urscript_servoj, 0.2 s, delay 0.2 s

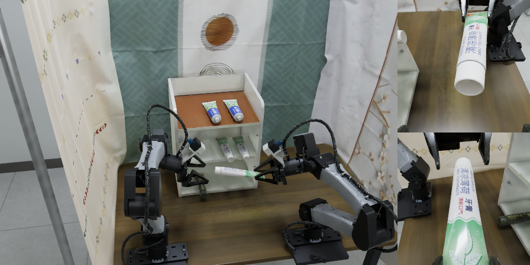R joints 15 27 30 -39 -60 -29, 113 -91 223, 18 94 -29, 98 -20 -4, 38. L joints -10 60 51 -67 64 74, 144 91 226, -6 -90 -42, -100 6 2, 88. Camera -862 248 1061, 83 -12 -55, -15 -99 -1
servoj([0.2567, 0.4647, 0.5295, -0.6808, -1.0397, -0.5015]) # right
rq_move(151) # right
servoj([-0.1785, 1.0439, 0.8840, -1.1772, 1.1201, 1.2946]) # left
rq_move(15) # left

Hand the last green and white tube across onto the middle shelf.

servoj([0.2103, 0.4494, 0.4933, -0.6801, -1.1396, -0.5906]) # right
rq_move(255) # right
servoj([-0.2216, 1.0602, 0.9252, -1.2091, 1.1477, 1.3175]) # left
rq_move(14) # left
